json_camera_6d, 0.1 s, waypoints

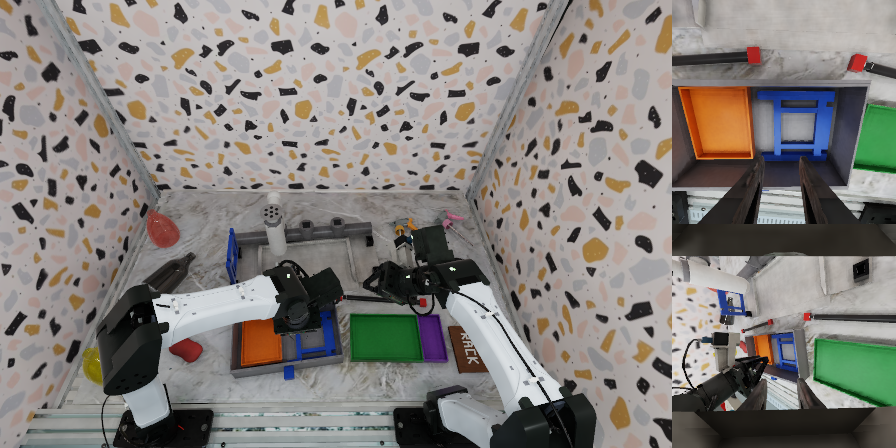R 84 145 758, -64 24 73, 74 44 51, 34. L -89 241 802, -4 46 89, 99 -10 10, 34. Camera 873, 1 -64 -77
{"right": {"position": [0.084, 0.145, 0.758], "rotation": [0.204, -0.866, 0.457, 0.741, 0.442, 0.505], "gripper": 0.034}, "left": {"position": [-0.089, 0.241, 0.802], "rotation": [-0.134, -0.884, 0.448, 0.990, -0.102, 0.095], "gripper": 0.034}}

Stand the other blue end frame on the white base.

{"right": {"position": [0.084, 0.145, 0.758], "rotation": [0.201, -0.869, 0.453, 0.744, 0.436, 0.506], "gripper": 0.034}, "left": {"position": [-0.090, 0.264, 0.806], "rotation": [-0.131, -0.857, 0.499, 0.990, -0.084, 0.116], "gripper": 0.035}}
